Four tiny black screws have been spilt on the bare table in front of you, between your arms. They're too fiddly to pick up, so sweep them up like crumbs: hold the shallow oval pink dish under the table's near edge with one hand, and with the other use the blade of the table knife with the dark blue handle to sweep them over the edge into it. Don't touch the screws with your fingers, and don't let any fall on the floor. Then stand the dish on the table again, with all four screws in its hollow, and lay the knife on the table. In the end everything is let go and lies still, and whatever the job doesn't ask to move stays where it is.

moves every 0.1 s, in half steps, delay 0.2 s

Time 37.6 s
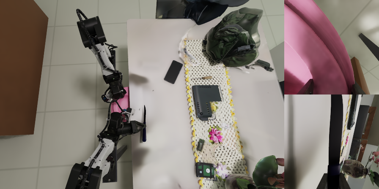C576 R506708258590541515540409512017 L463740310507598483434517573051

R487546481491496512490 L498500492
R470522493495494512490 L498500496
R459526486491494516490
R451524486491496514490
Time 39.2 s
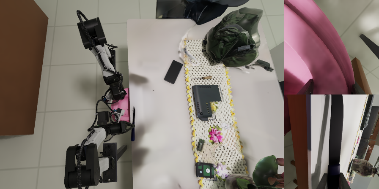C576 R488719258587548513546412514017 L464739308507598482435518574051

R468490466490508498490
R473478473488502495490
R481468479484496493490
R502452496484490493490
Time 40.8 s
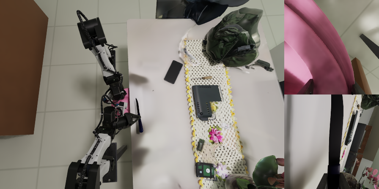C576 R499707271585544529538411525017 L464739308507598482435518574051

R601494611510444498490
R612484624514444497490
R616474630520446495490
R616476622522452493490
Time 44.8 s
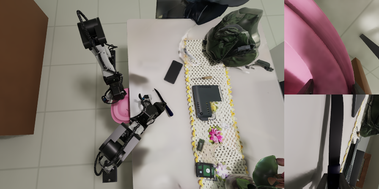C576 R536719291570547554533412534017 L464739308507598482435518574051

R438518461484502501490
R438518459484502501490
R440518459484502501490
R440518457484504501490
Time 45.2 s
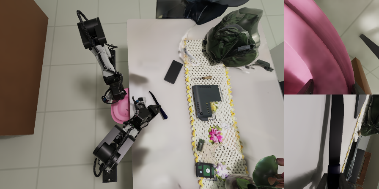C576 R527719287571547553533412534017 L464739308507598482435518574051

R442520457484504501490
R440520455486506501490
R442520453484506501490
R442520453484506503490
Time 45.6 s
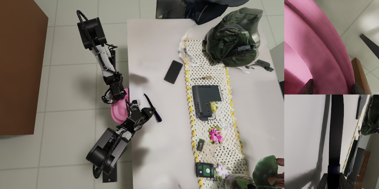C576 R519719283571546552533412534017 L464739308507598482435518574051

R444522451484508503490
R446522449484508503490
R447524447484510501490
R447524447484510503490
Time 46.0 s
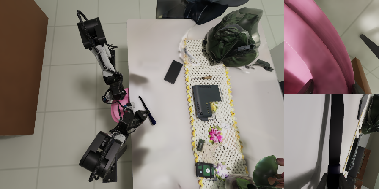C576 R511719279572547551533412534017 L464739308507598482435518574051

R447524447482510503490
R449524447480510501490
R452522448482510501490
R456520448482512501490
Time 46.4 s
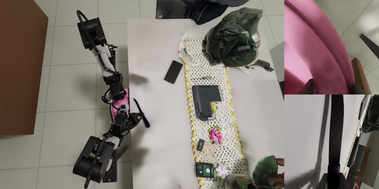C576 R501719275573547550533412534017 L464739308507598482435518574051

R458518456480506501490
R456516466480500501490
R471492469484502499490
R485470469490508498490
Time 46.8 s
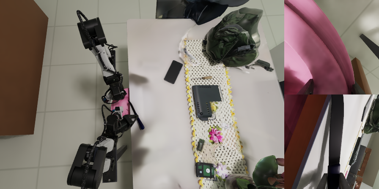C576 R493720272572549549533414538017 L464739308507598482435518574051

R501436486504512496490
R504418502514512497490
R506436508512510497490
R504460504506508496490
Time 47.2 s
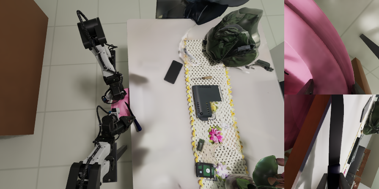C576 R489714270572550549533414539017 L464739308507598482435518574051

R502488496498506498490
R502490496498506498490
R504486500502506498490
R504482502504506498490
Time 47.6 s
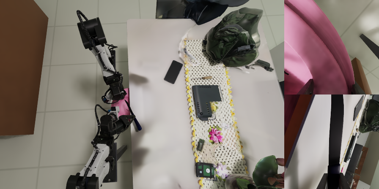C576 R490710271572548550533413536017 L464739308507598482435518574051

R504482506506504498490
R502484506506504498490
R502490504
R500494502
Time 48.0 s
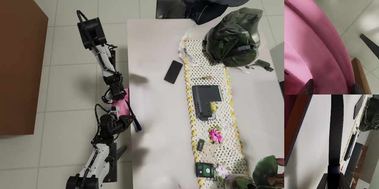C576 R490709271574547548533413535017 L464739308507598482435518574051

hold
hold
hold
hold
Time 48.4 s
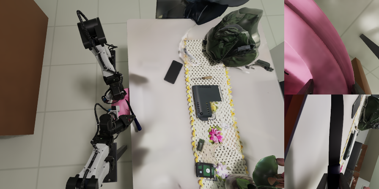C576 R490708271574547548533412534017 L464739308507598482435518574051

R505516476499510514490 L470500499
R508534450499520528490 L442502497
R520538425504534542490 L400502497
R526542409505544552490 L380504504500494498490
R527538407511546559490 L393494511500488498490
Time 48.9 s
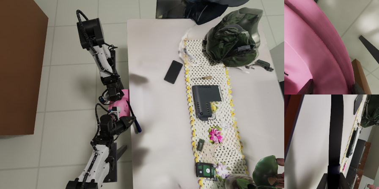C576 R491708267575550544540413530017 L457739306504598482438517576051

R522534413513546561490 L419482512500482496490
R520530421515542561490 L474450539512476491490
R520528427517540561490 L507420560525480485490
R519526431521540561490 L520378545519484487490
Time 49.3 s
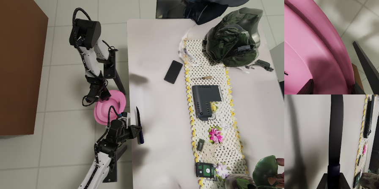C576 R500709253572563529564423506017 L437739307501599483442514580051

R519522437523540559490 L520360535513488487490
R519518441525540559490 L527370517506490490490
R521516443527542559490 L534390508500492492490
R519518441527544559490 L564430503500488492490
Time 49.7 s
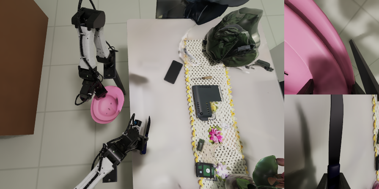C576 R509709239563576515577441476017 L436720307503599484437514576051

R517518441527544559490 L590456496496484492490
R517516443529546559490 L626478494496482492490
R517514443529548559490 L645486489494484494490
R533510442528546551490 L655490486494484494490
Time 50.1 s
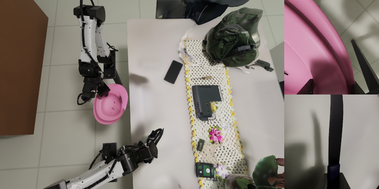C576 R518708225547588506575463445017 L446709305506598483429516569051

R549506438526546543490 L653494479494490496490
R538540450526540539490 L649498475494492498490
R522572461526534539490 L652498469492492496490
R495592488524520533490 L660496460488492493490
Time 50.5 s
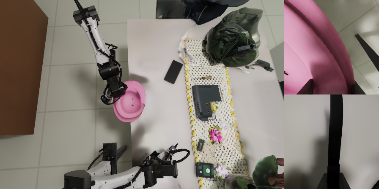C576 R530707211531595502560482422017 L471710307510599488418515555051

R488586505519508521490 L666496456484490491490
R489562517518502509490 L636524459485494489490
R489554517516500505490 L602552465487498489490
R485548517514500507490 L543560480492502496490
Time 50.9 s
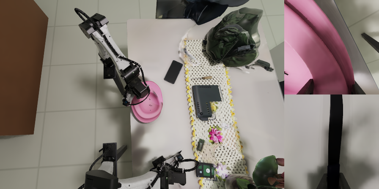C576 R532717206519598504552493415017 L497712305511599489412515544051

R483540515514498509490 L512554491496504502490
R481532515514498509490 L500530496496504500490
R479530515514498509490 L496520502
R477530515513498511490 L494518506
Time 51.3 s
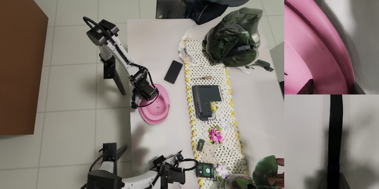C576 R533719206520598504551493414017 L505719302513598487411518543051

R477530515513498511490 L494516506
R479526513511498511490 L494516506
R486514509508498506490 L494516506
R494504506 L492516506
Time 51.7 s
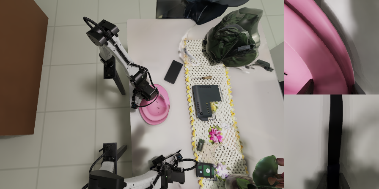C576 R532722207518598507551497414017 L505720302514598486412518543051

R494504506 L490514508
R494504506 L490510508
R494504506 L490508508502500506490
R494504506 L490508508502500506490
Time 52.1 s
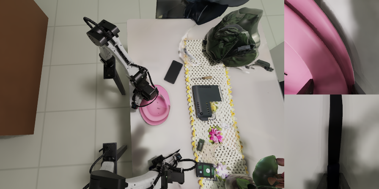C576 R531723207517598509551499414017 L506720301515598485412521544051

R496504506 L490508508502500506490
R496504504 L490508506502500506490
R496504504 L490506506502500506490
R496504504 L490506506502500506490
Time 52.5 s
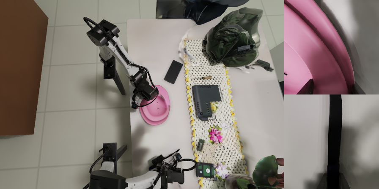C576 R531723208517598509552499414017 L506721301515598484413521544051

R496502502 L490506506504500506490
R496502502 L490506506504498506490
R496502502 L490506506504500506490
R496502502 L490506506502500506490
L490506506502500506490
L490506506504500506490
R498502498500500500534 L494504504502500502528
R498500498500500500534 L500500502500500500528
R500500496496502500526 L502498502500500500522
R500500500500500500500 L500500500500500500500
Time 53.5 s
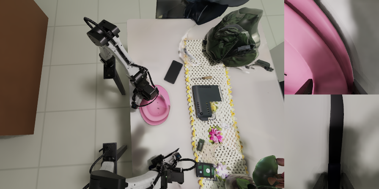C576 R530723209516598513552503415036 L506721301514598484412520544065

R500500500
hold
hold
hold
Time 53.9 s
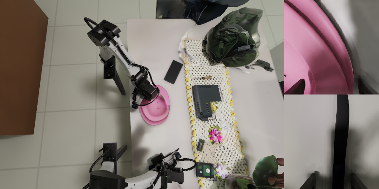C576 R530723210516598515552504415050 L506721301513598482412519543077

R500486496 L502482500
R500474494496500500500 L502464500504502496500
R502444490494502500500 L502422500506502494500
R503414486492502498500 L514376495505502486500
R500374466490502496500 L525338519499500480500
R503344448487502489500 L528318551493500476500
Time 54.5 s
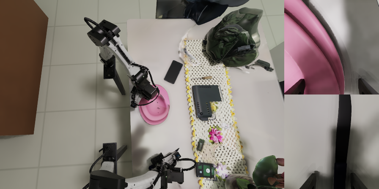C576 R529722210513598515552506415050 L502720304506599487411511544077

R488342427486502491500 L517328595495502478500
R466358416488500495500 L514348621497502480500
R455392428488498501500 L509380607499506482500
R457412444490494502500 L506400582499510482500
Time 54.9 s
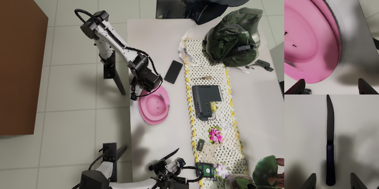C576 R530704204517598514550503413050 L504700313507599486410513541077

R470434468492492500500 L510424541499514480500
R483448481492492496500 L515438515497512478500
R493454486490494494500 L520446501497510476500
R501454488490496490500 L526446497495506472500
